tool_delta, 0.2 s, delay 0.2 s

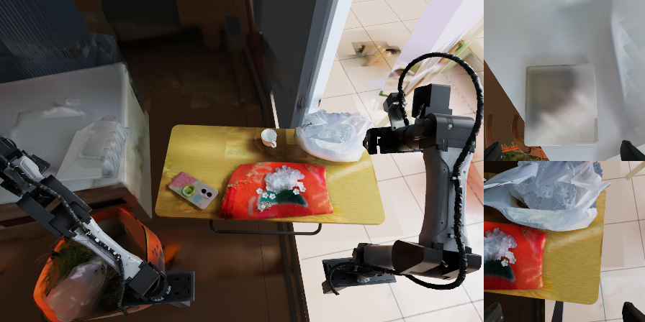R 365 652 441, -5 87 49, 100 2 8, 93. L -756 882 462, -52 83 21, 42 4 91, 92. Camera 968, -2 86 51, 100 2 0

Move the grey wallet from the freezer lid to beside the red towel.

R500500500 L512499515497501498502
